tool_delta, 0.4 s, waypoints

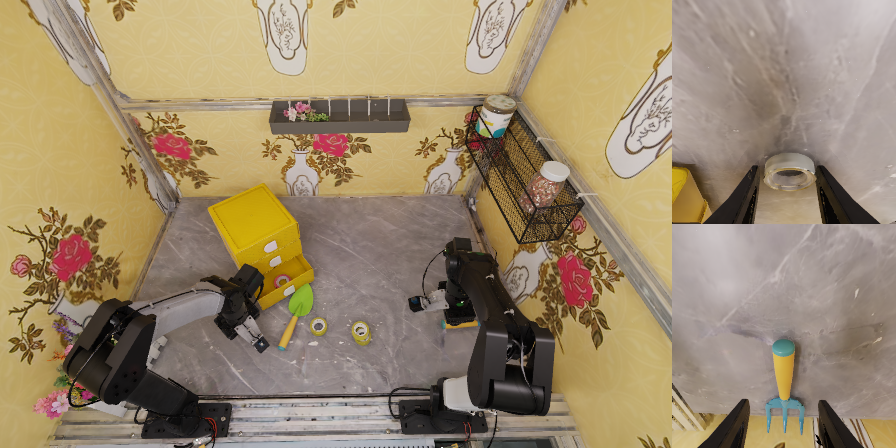R 298 801 361, 13 99 0, -2 0 100, 51. L -284 870 361, -13 98 12, -69 0 -72, 44. Camera 885, -1 76 65, 100 2 0

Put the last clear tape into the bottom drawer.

R500500500500500500499 L499500486500500500488
